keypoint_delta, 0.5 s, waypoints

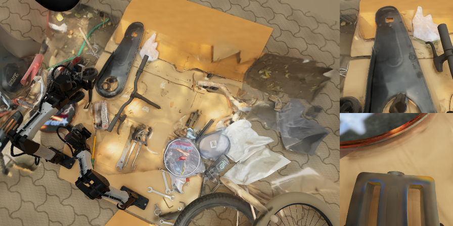R -603 1198 124, -45 70 55, 78 0 63, 69. L -469 977 437, 43 45 78, 88 0 -48, 81. Camera 1244, 0 98 21, 100 0 0

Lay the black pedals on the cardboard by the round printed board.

R485532516526492531462492480 L500500500504500498496500502
